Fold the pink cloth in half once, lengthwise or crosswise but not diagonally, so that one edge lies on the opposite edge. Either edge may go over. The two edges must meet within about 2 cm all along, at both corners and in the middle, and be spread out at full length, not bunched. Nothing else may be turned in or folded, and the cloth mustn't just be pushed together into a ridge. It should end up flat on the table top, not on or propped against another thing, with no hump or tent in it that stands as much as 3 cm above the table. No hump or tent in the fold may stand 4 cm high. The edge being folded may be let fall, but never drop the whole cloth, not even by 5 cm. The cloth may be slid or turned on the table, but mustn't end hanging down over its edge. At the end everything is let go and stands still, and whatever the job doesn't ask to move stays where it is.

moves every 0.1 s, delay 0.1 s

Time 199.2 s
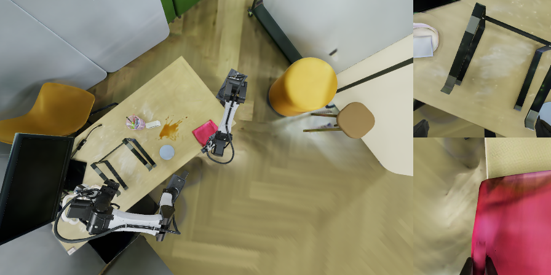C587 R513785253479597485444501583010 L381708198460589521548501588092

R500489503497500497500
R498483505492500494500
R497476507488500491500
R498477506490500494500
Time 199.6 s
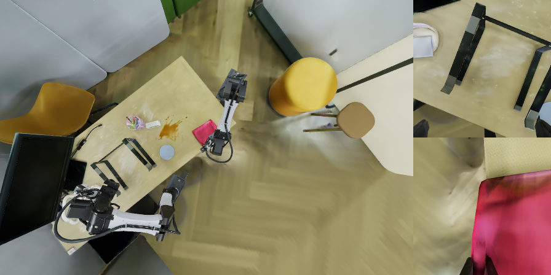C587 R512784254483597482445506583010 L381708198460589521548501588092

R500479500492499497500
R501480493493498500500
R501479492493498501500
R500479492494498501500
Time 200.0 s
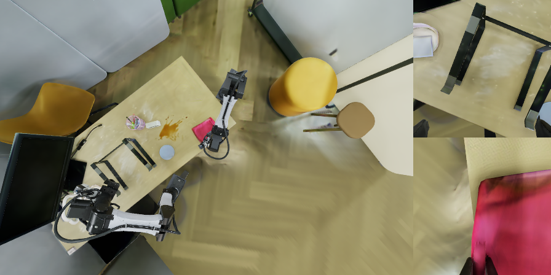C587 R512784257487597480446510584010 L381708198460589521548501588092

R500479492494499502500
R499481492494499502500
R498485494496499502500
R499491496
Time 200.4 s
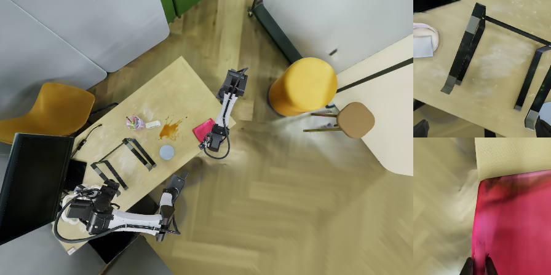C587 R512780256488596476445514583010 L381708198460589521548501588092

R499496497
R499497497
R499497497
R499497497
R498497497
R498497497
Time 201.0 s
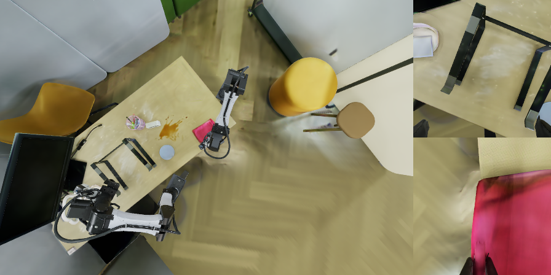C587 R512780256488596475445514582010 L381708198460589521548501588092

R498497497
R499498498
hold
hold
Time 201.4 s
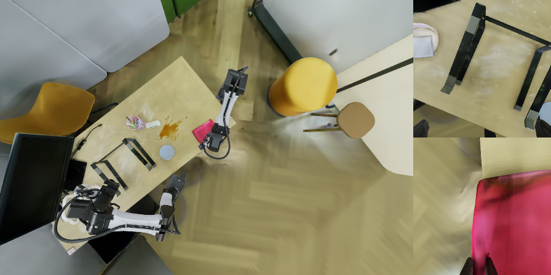C587 R512779255488596475445515582010 L381708198460589521548501588092

hold
R497494503493501496500
R495487506486501492500
R494481514480500485500
R497483522478498480500
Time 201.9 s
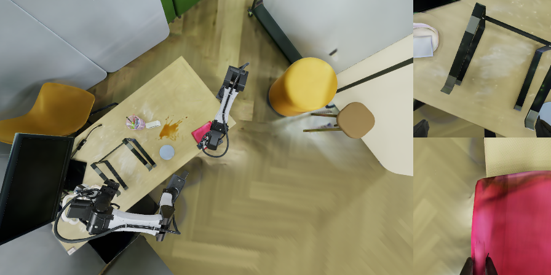C587 R509774254489592464447525581010 L381708198460589521548501588092

R500488525476496477500
R503490526475494476500
R505495528475493475500
R506497528474492475500
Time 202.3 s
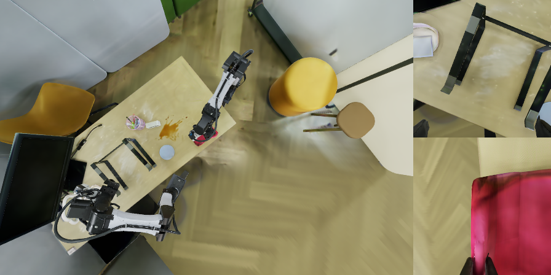C587 R501767261501580439456555571010 L381708198460589521548501588092

R507506528475491477500
R507512528476491478500
R507520528478491480500
R507529530481491480500
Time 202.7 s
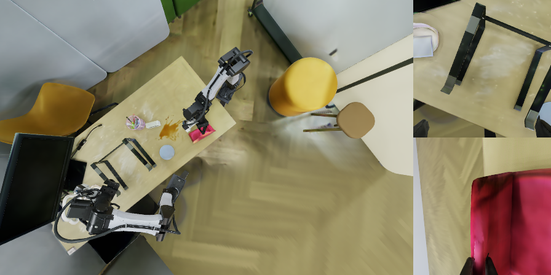C587 R495767270513560421466578553010 L381708198460589521548501588092

R508531530485492482500
R507529528486492486500
R507523523489493491500
R507520520492494494500
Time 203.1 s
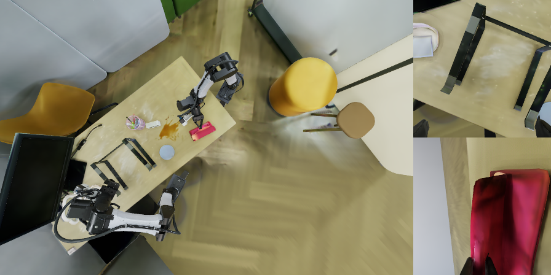C587 R491776279522547415477588542010 L381708198460589521548501588092

R505512512493495497500
R503508507494496499500
R504504503494497499500
R505503502495498498500
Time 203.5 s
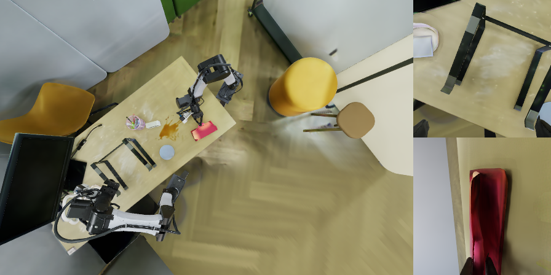C587 R491780283526544414477589539010 L381708198460589521548501588092

R506502501496499496500
R506502501497499496500
R506503501497499496500
R506503501497499496500
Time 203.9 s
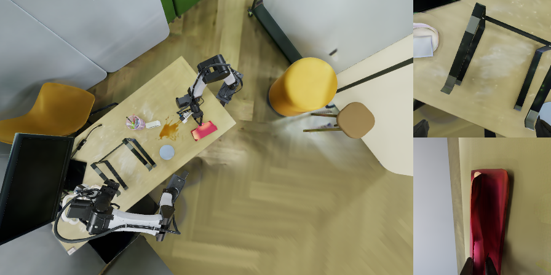C587 R491780283526543414476590537010 L381708198460589521548501588092

R505502501497499496500
R504501501498499497500
R503501501
R502501501
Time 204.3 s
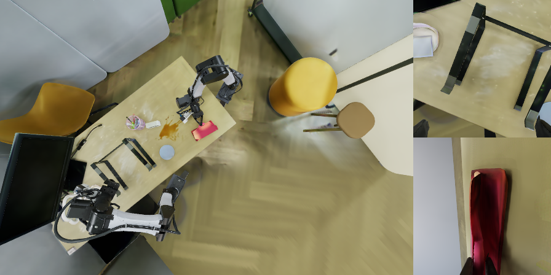C587 R492781283528540413478591535010 L381708198460589521548501588092

R502501501
hold
hold
hold
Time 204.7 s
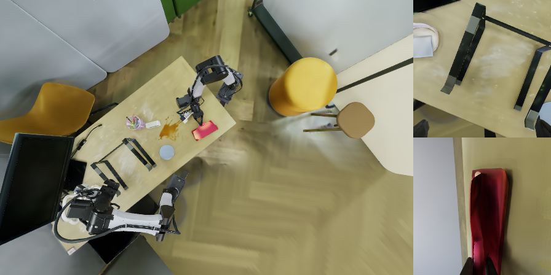C587 R492781283528539413479591534010 L381708198460589521548501588092

hold
hold
R500501500501501500514
R500500500501501500514
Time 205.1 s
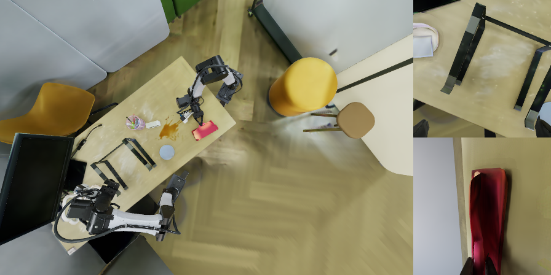C587 R492781283528539413479592534012 L381708198460589521548501588092

R500501500501501500509
R500501501
hold
hold
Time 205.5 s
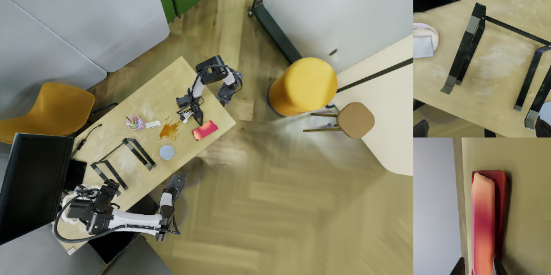C587 R492781283528539412479592534023 L381708198460589521548501588092

R499497504504500502500
R496492507506500504500
R489477511512500512509
R480463512516499521509
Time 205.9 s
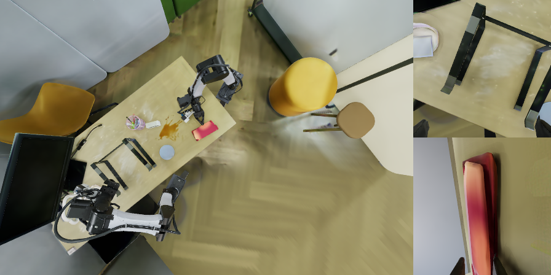C587 R495781286530544415485590541025 L381708198460589521548501588092

R474452509520497527511
R474450508523497530507
R479454506525497528509
R484455504526497527506
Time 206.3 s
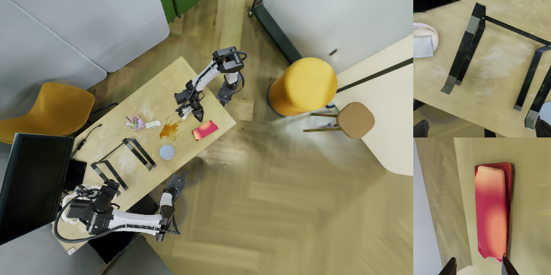C587 R491766290522566428469575559039 L381708198460589521548501588092

R485465503521498522505
R485473503516500517500
R488485503510501511500
R490490500505501508500
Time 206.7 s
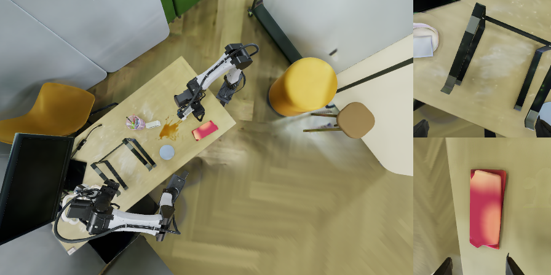C587 R489757291511582444455555571045 L381708198460589521548501588092

R493490499502500506500
R495488497500500505500
R495487496499499505500
R496487495499499504500
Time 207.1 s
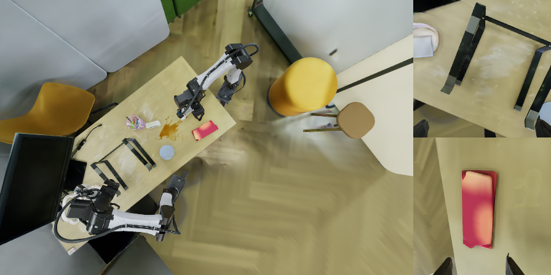C587 R488757292508584447455551573045 L381708198460589521548501588092

R497489496499499504500
R498494498
R499497499
hold
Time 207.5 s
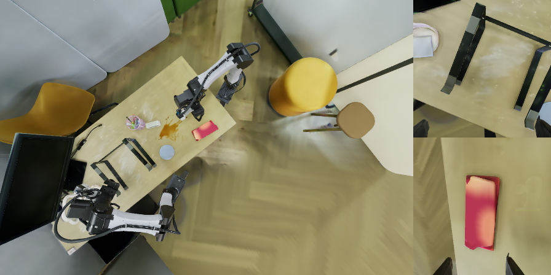C587 R487755291506584446453550573045 L381708198460589521548501588092

hold
hold
hold
hold
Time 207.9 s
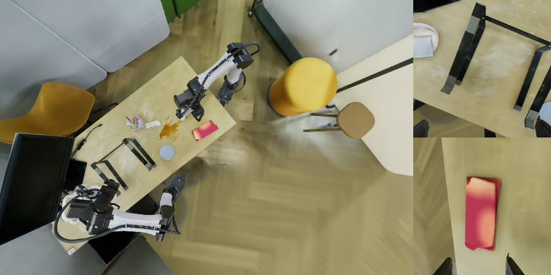C587 R487754290505584446452550573045 L381708198460589521548501588092

hold
hold
hold
hold
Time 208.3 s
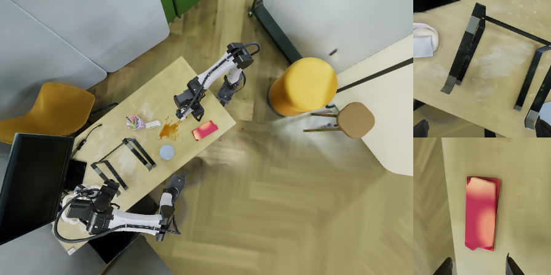C587 R487754290505584446452550573045 L381708198460589521548501588092

hold
hold
hold
hold
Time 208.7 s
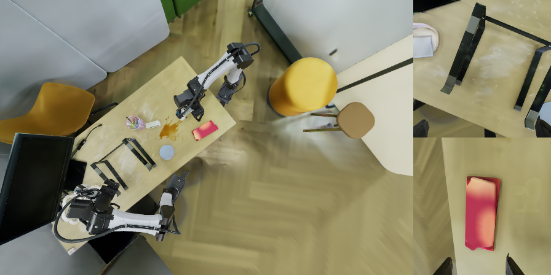C587 R487754290505584446452550573045 L381708198460589521548501588092

hold
hold
hold
hold
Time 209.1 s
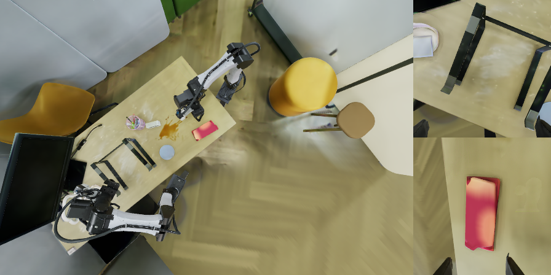C587 R487754290505584446452550573045 L381708198460589521548501588092

done
